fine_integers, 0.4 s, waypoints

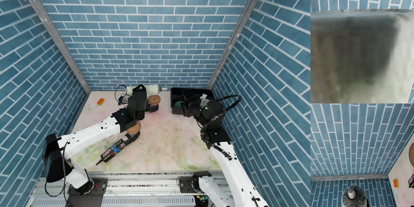R 349 -214 358, 89 44 -10, -6 -10 -99, 83. L 411 9 355, 99 -1 -12, 12 11 99, 58. Camera -55 -56 798, 64 -2 -77, -1 -100 1
34912,-21372,35765,-15109,8755,-8743,8339,41088,910,35484,12166,13394,10671,5770

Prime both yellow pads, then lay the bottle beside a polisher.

35757,-23738,28769,-16817,6419,-5367,8421,40511,1536,38232,14097,11163,13173,1712
